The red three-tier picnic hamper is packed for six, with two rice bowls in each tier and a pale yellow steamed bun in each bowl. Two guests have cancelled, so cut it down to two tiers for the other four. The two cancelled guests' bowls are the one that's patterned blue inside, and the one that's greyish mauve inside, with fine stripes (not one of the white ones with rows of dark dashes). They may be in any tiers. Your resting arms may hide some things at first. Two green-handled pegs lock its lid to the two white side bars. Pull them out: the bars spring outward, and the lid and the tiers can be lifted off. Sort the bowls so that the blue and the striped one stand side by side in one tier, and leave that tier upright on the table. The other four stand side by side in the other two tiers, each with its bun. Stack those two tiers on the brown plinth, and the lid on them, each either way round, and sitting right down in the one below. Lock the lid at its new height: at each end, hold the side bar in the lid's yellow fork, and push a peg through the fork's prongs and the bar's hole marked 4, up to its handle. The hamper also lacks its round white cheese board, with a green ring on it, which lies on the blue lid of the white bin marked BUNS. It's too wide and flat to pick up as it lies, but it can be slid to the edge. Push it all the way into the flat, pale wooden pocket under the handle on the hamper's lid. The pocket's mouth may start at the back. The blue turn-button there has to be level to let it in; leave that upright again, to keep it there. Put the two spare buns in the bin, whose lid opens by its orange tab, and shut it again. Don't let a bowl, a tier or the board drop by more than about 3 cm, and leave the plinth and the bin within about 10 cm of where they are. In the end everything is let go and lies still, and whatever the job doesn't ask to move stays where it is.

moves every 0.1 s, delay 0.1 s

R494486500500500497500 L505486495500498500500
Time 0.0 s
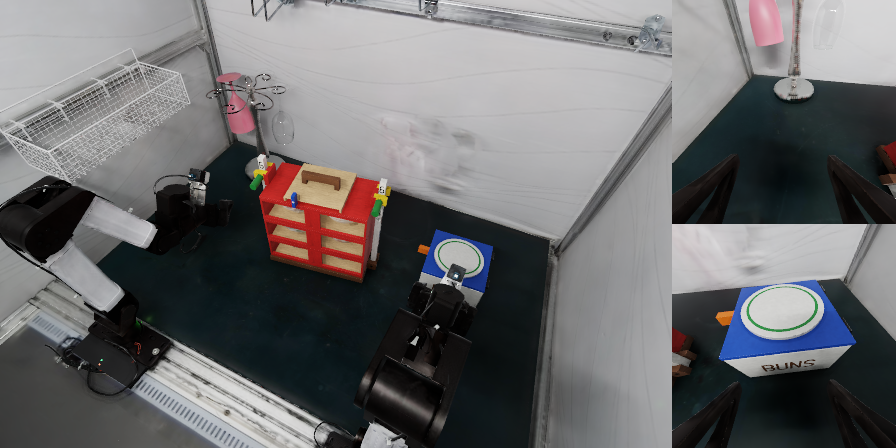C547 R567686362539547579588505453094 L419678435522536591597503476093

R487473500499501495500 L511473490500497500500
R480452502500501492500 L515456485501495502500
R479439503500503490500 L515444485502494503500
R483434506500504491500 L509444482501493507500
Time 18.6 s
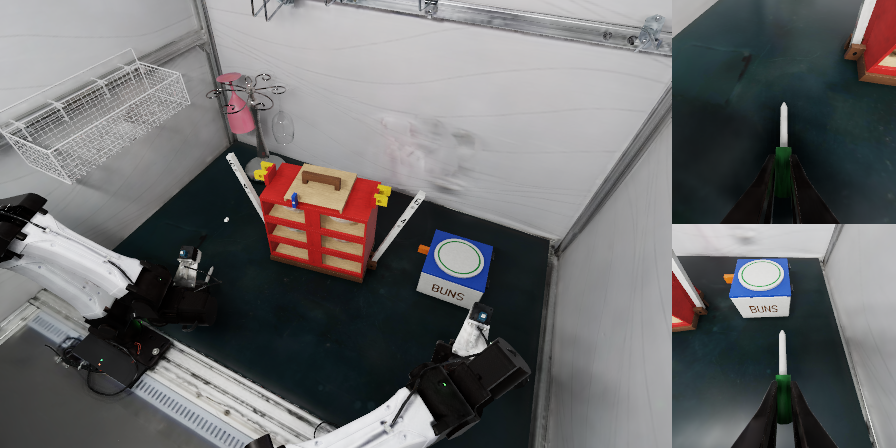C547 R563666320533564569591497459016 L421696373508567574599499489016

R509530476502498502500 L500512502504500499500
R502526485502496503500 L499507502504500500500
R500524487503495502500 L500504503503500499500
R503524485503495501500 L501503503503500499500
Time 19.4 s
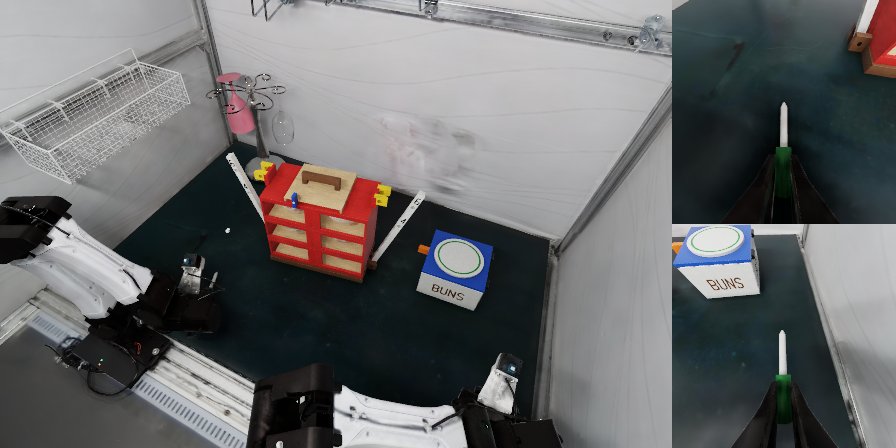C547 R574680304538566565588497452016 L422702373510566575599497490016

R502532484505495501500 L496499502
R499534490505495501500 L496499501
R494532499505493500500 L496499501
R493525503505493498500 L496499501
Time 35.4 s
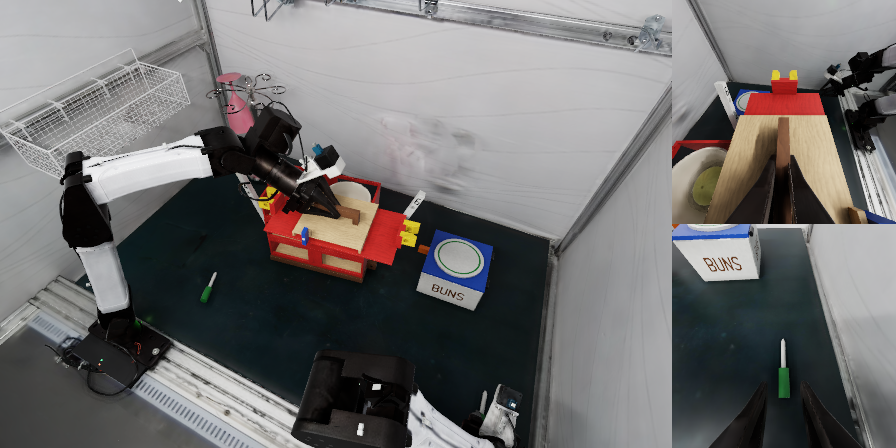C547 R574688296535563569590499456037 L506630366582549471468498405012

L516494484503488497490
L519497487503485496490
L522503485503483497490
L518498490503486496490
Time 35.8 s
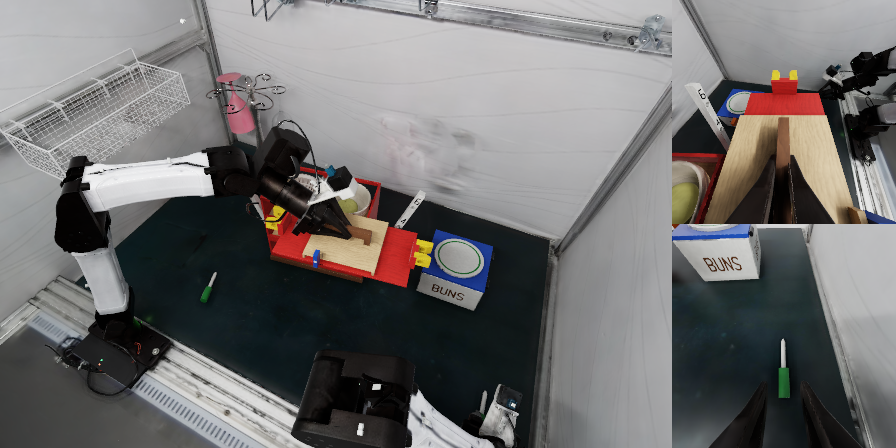C547 R574688296535563569590499456037 L511634357583551476473498404012

L521499492503486495490
L525505496503484495490
L530515495503482496490
L525515499502484497490
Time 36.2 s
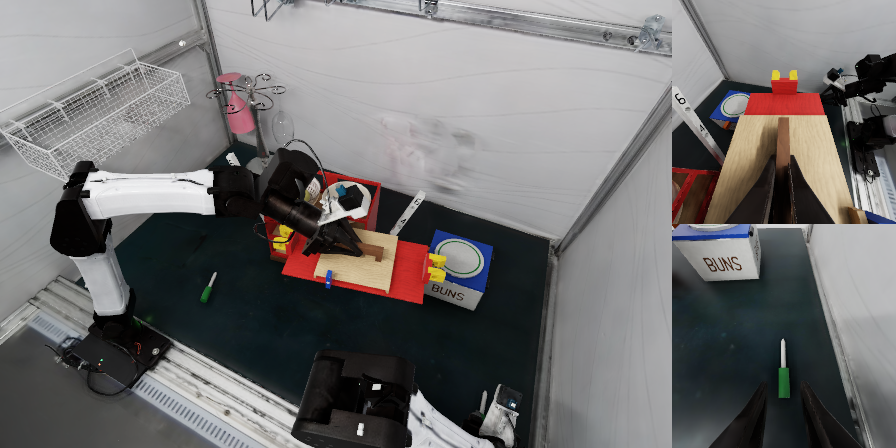C547 R574688296535563569590499456037 L516635351585549481479500402012

L527521498502485498490
L529523501502484498490
L533524499502483497490
L527518502502485497490
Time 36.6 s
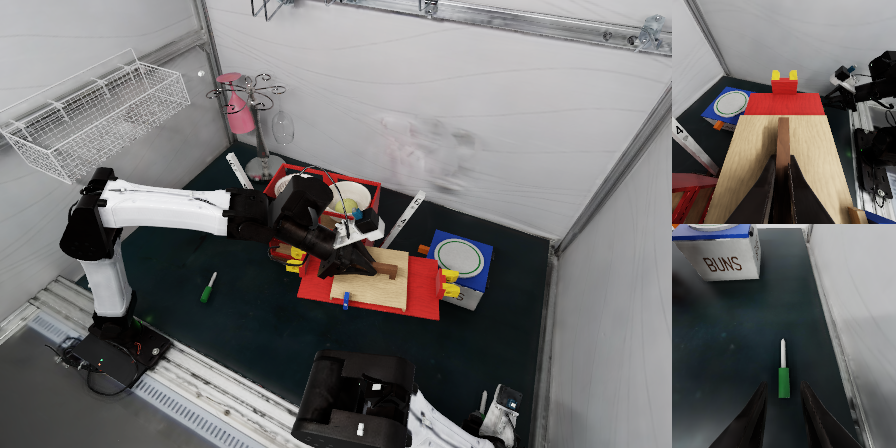C547 R574688296535563569590499456037 L523644346585550487486499401012

L527518500502486496490
L528515501502485495490
L533517499502484494490
L527512501502486494490
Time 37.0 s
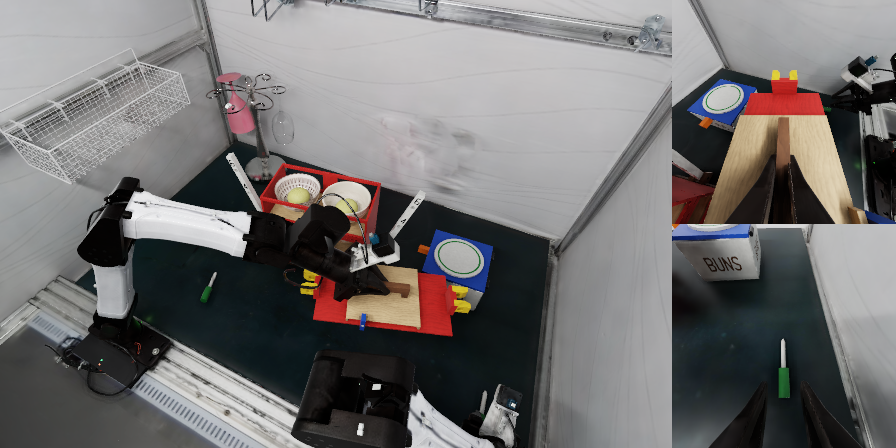C547 R574688296535563569590499456037 L529654342585552492491499400012

L529510500502487494490
L531505500502486492490
L536506499502485491490
L529502501502487492490
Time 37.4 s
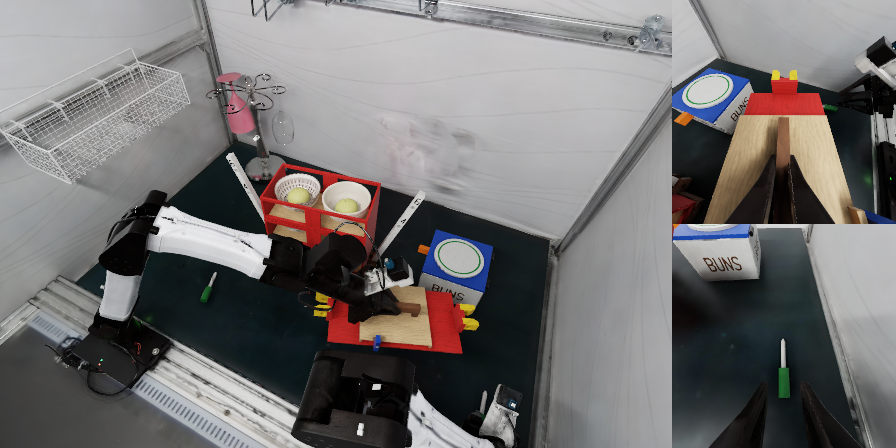C547 R574688296535563569590499456037 L536664337585553496496499400012

L526508500502487493490
L527510501502486493490
L532513499502485492490
L526508501501487492490
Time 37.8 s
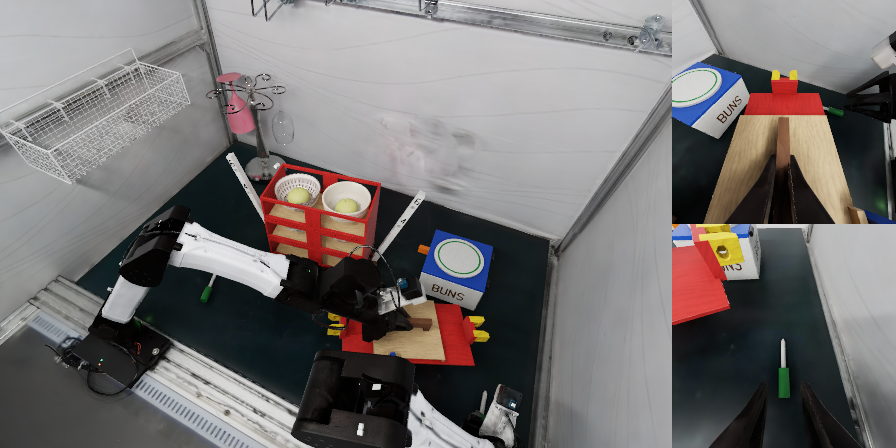C547 R574688296535563569590499456037 L543672333585553500501500400012

L521513502501486493490
L520515505501485493490
L523518506502483492490
L520521506502485493490
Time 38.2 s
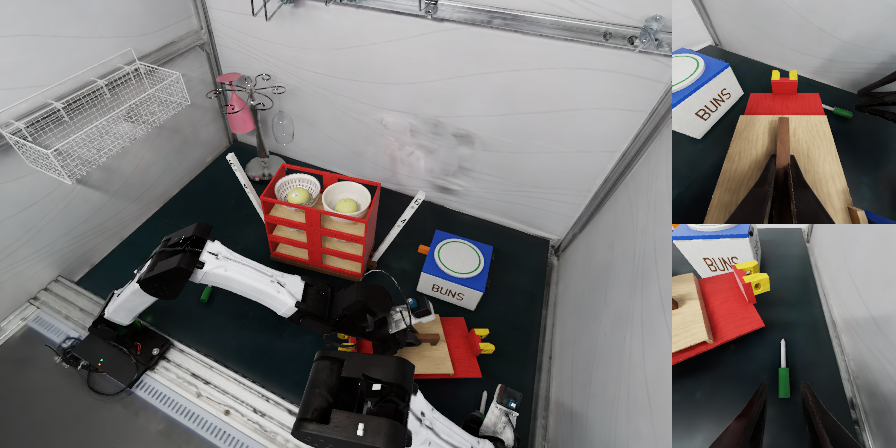C547 R574688296535563569590499456037 L547682330584553505506499400012

L514519508502487493490
L511512510502488493490
L511498512502489492490
L509496512502490492490
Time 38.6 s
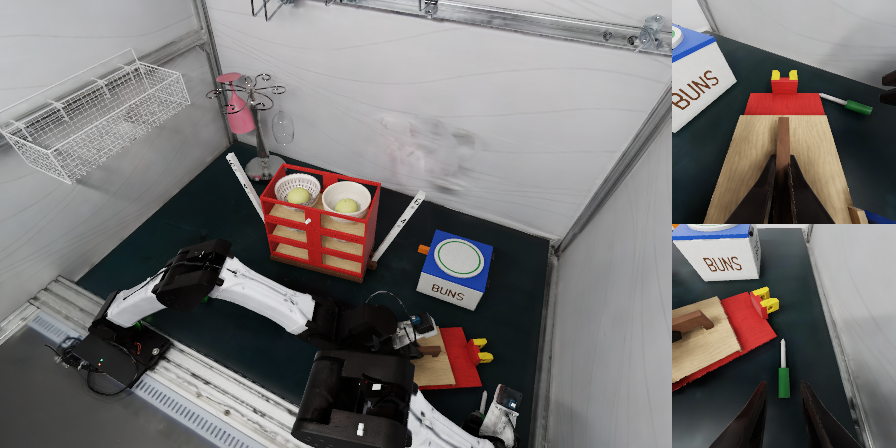C547 R574688296535563569590499456037 L549692329584554508510499400012

L508498511502491493490
L507501511502491493490
L506506511503491495490
L504505511503491496490
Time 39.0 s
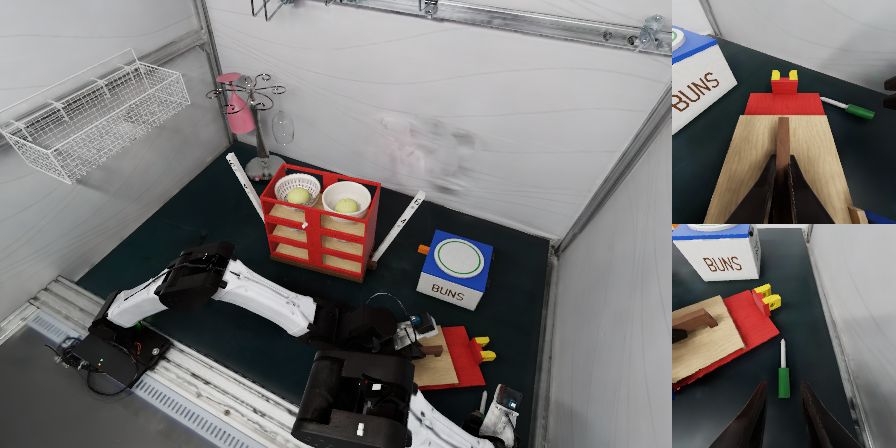C547 R574688296535563569590499456037 L550693329585551508510499400012

L503506511503491496490
L503505511503491496490
L504505510502491495490
L503508511502492496490
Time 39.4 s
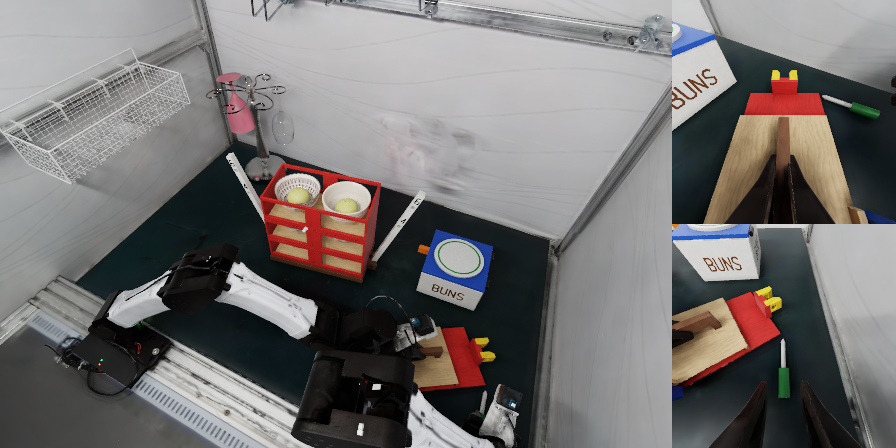C547 R574688296535563569590499456037 L550694329586551508510499401012

L502506510502492497490
L501505510503492498490
L500505510503492498490
L500505510503492498490
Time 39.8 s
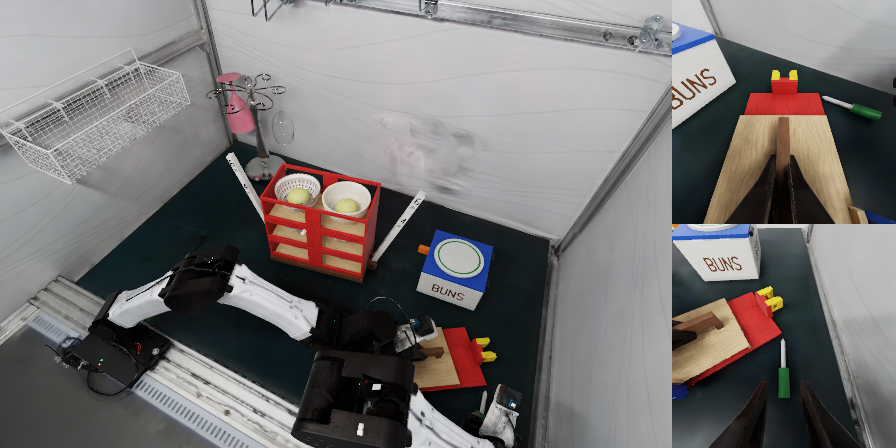C547 R574688296535563569590499456037 L551695329586550509511499401012

L500505510503492498490
L500505511503492498490
L500504510502492498490
L499503509502494499490
L499502507502495500490
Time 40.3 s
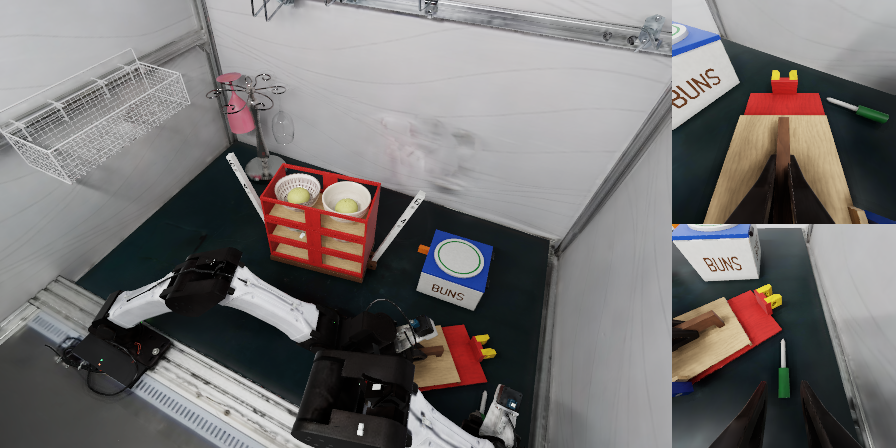C547 R574688296535563569590499456037 L551696331587548514515500401012

L499502505501497500490
L499501503
hold
hold
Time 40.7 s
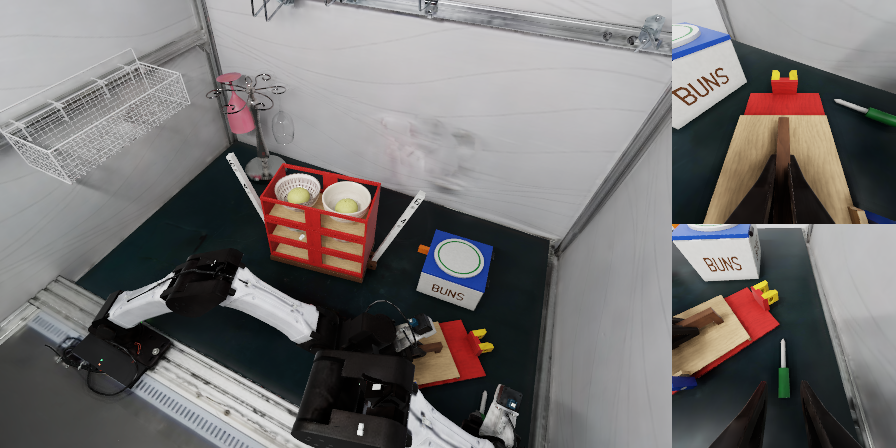C547 R574688296535563569590499456037 L551696332587547516518501402012

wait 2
L499501499500501501540
L499501499500500501540
L499502499500500501534
L498504500500500502506
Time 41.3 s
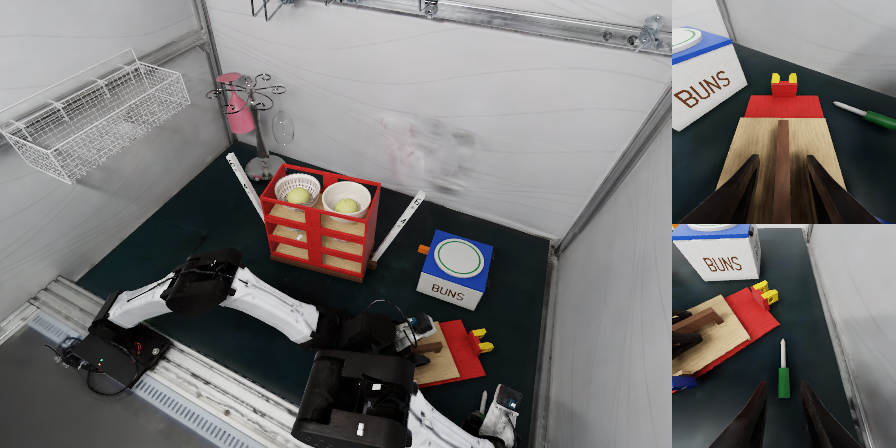C547 R574688296535563569590499456037 L551695332587546516518500402053

L498504500
L498504500
L498504500
L498504500
L495491501
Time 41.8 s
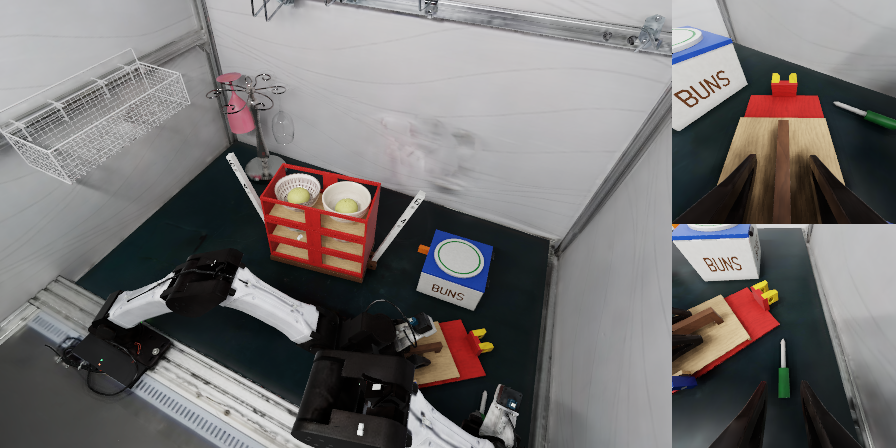C547 R574688296535563569590499456037 L551695332587547516518501402056

L492477503500500502500
L489462504500501504500
L489442505500502504500
L491431509500503506500
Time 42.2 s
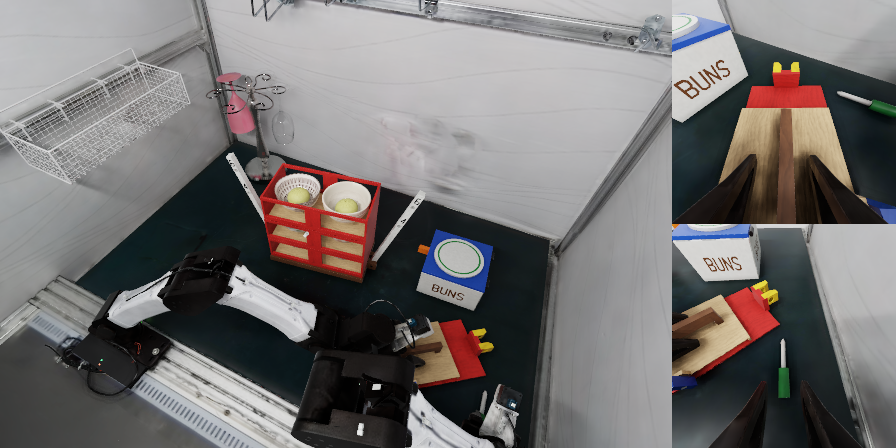C547 R574688296535563569590499456037 L548693332583553517518503402056

L492430511499504508500
L489435519500506511500
L481443527501506514500
L471448536502508517500
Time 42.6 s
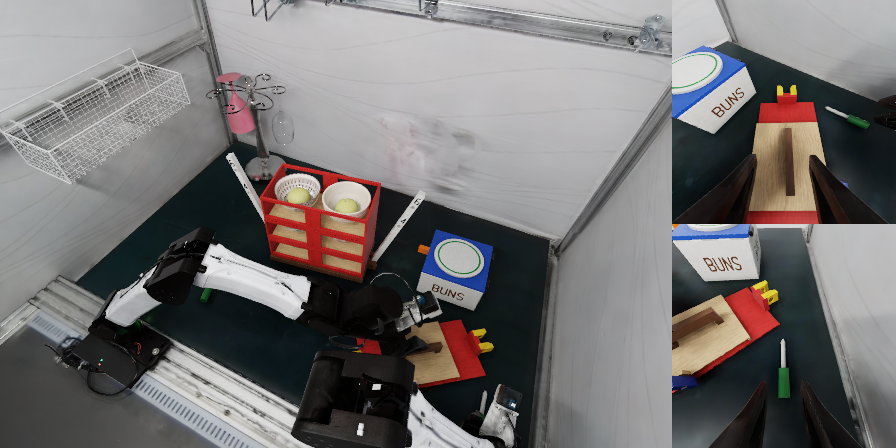C547 R574688296535563569590499456037 L547675336579559514515503401056

L465448539503510517500
L459446540503512516490
L454445539503514514490
L450446537503515512489
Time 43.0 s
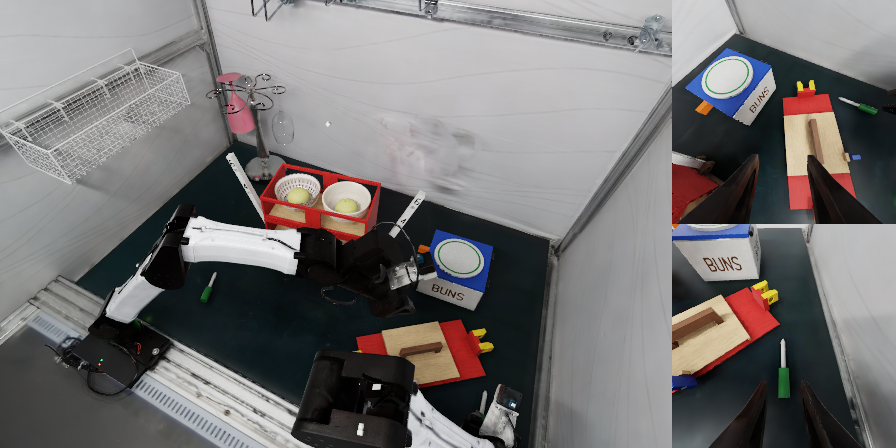C547 R574688296535563569590499456037 L538662350570571511508508401046

L447447534503517510494
L450453528502516508491
L454458523502515506493
L458463519501514504500
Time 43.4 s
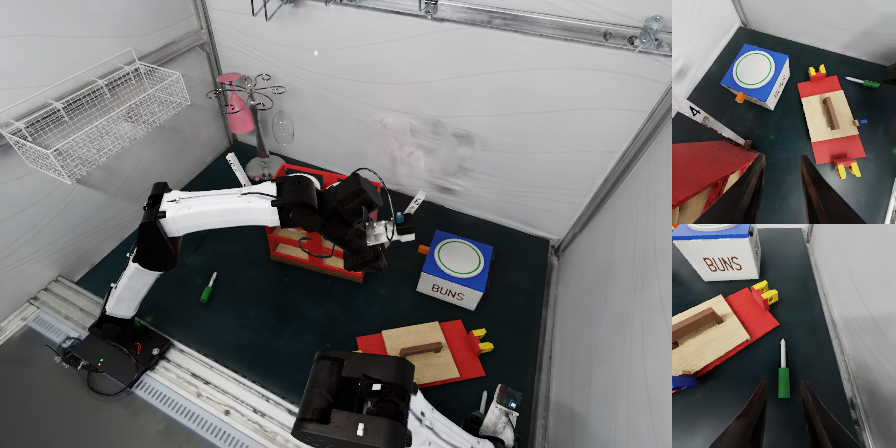C547 R574688296535563569590499456037 L525650363563577507497511401035

L470471509501512502500
L470472511500511501495
L469470515500511499495
L464466521501511499500
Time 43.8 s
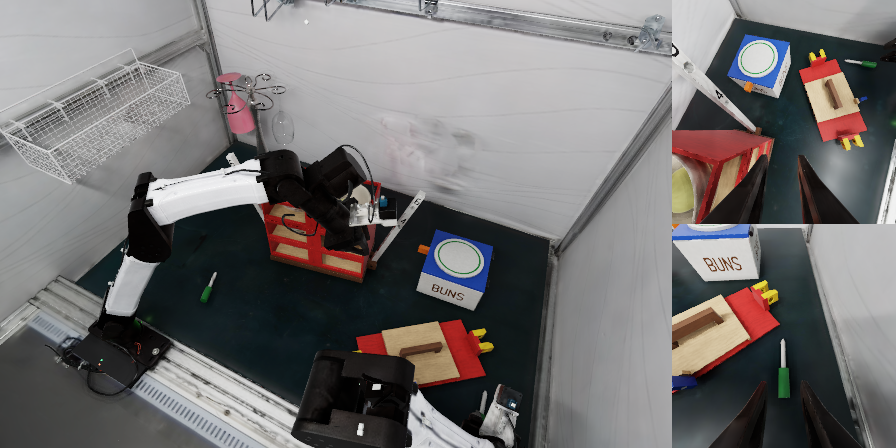C547 R574688296535563569590499456037 L517648368558581502488511401030

L472467517501508497500
L471470517501509498500
L471474516500510498500
L466475521500510498500
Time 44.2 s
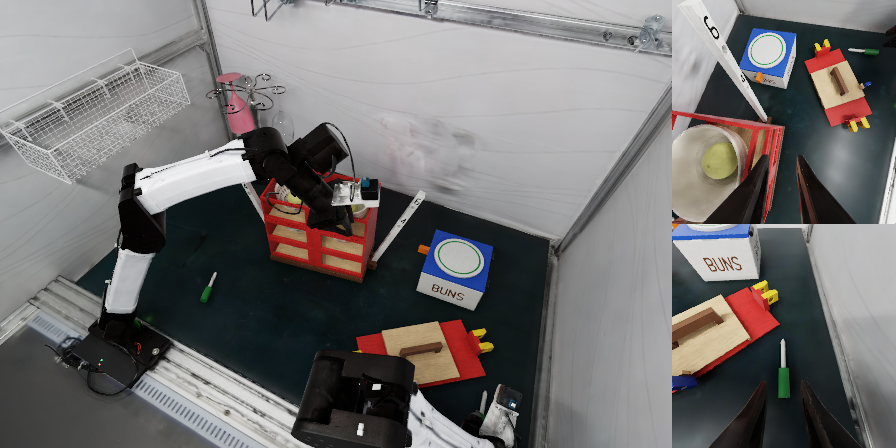C547 R574688296535563569590499456037 L509643377557582500483512402030

L472475516500508497500
L472477516499508496500
L475481511499509497500
L475486510498509497500
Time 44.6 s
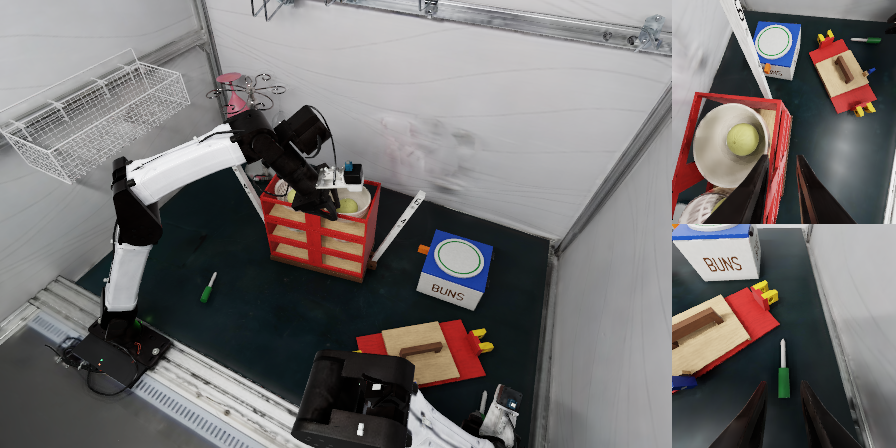C547 R574688296535563569590499456037 L501640385557582499480512403030

L477488509498508498500
L479488507498507497500
L483488503498507497500
L485489499498507496500
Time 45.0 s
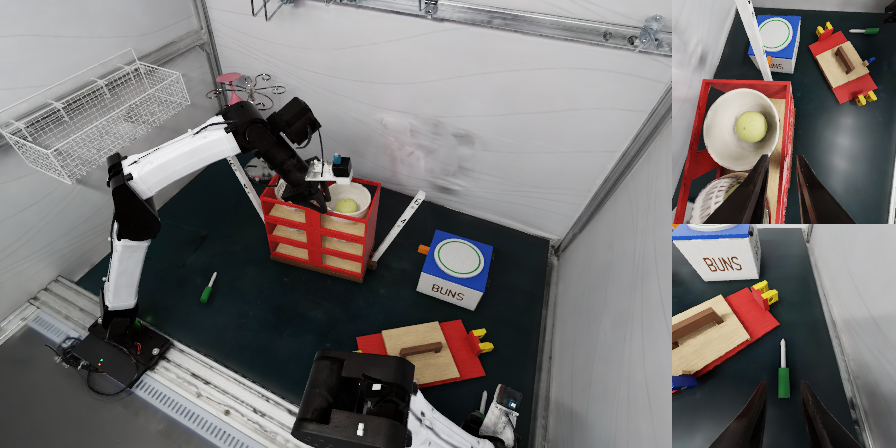C547 R574688296535563569590499456037 L496641391556583496476511404030

L487489499498506496500
L488490499498505496500
L490488500498505496500
L490488500498505496500
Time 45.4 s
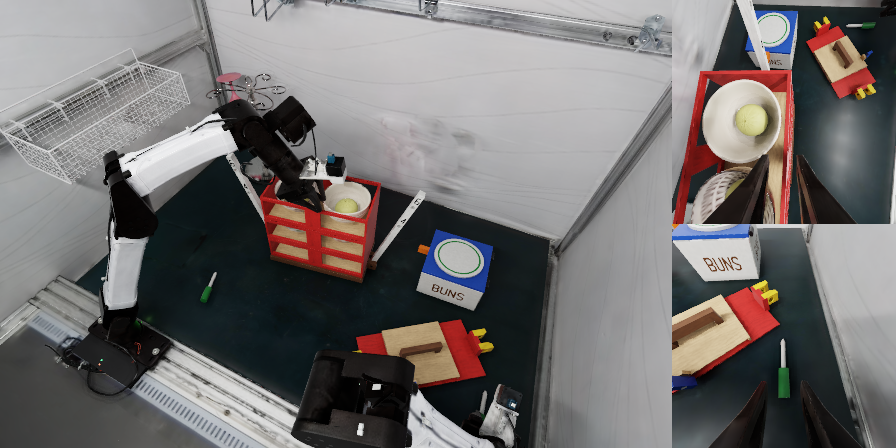C547 R574688296535563569590499456037 L494642392556583494474510404030

L490488499498505495500
L492488497498504496500
L494488495498504496500
L496486494499503495500
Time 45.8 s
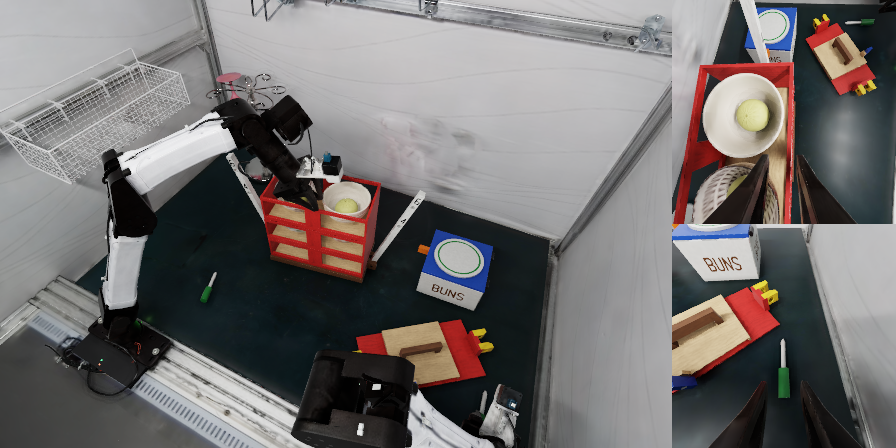C547 R574688296535563569590499456037 L492643394556583493473510404030

L496485494498503495500
L496485495498503496500
L496485495499503495500
L496485496499502496500
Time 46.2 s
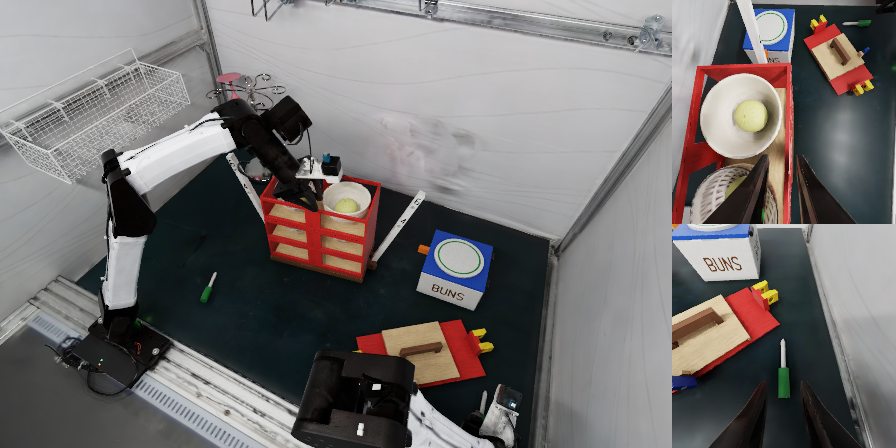C547 R574688296535563569590499456037 L492642393556582491472509405030

L497488497500501497500
L499494498
hold
hold
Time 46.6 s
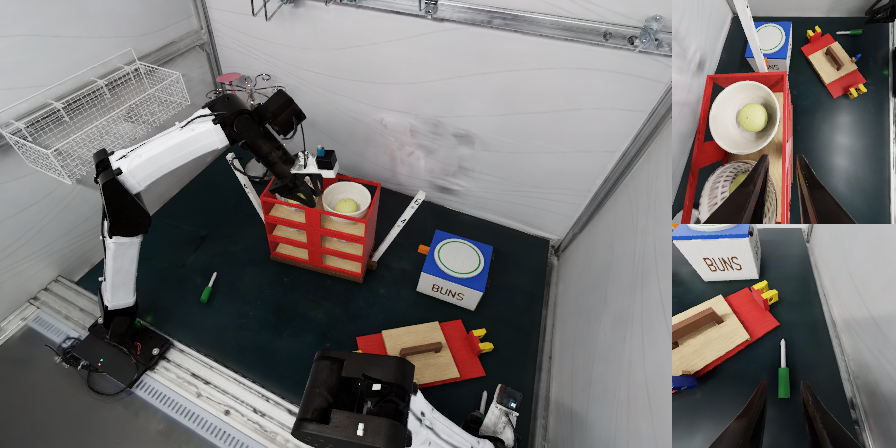C547 R574688296535563569590499456037 L491639392559580490471510405030

hold
L501502501
L501503501
L501503501
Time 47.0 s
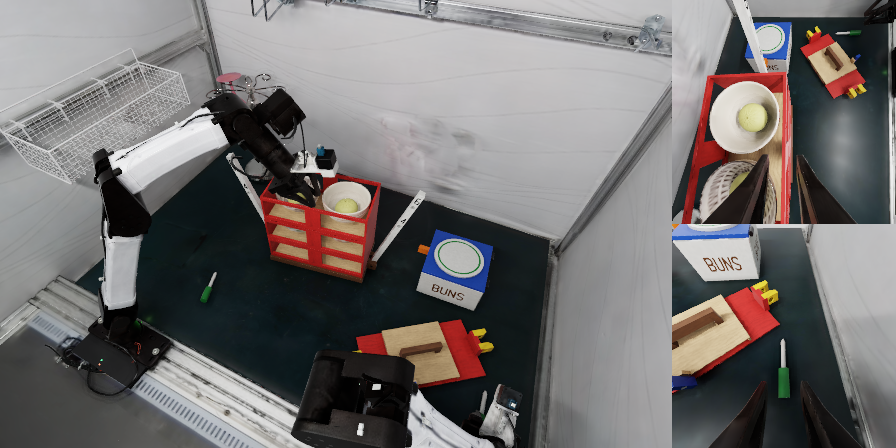C547 R574688296535563569590499456037 L491638392559580490471510405030

L501503501
L501503501
L501503501
L501504501
L501503501
L501504501
L501504501
L501504501
L500504501
L500502501
hold
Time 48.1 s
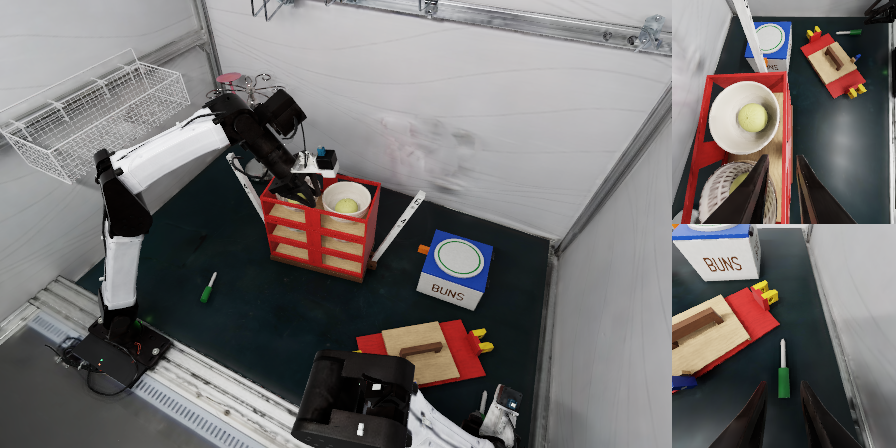C547 R574688296535563569590499456037 L491639392559580490471510405030

hold
L500507501499500502500
L500512501499500503500
L500517501498500504500
L499519501498500505500
L498522500497500506500
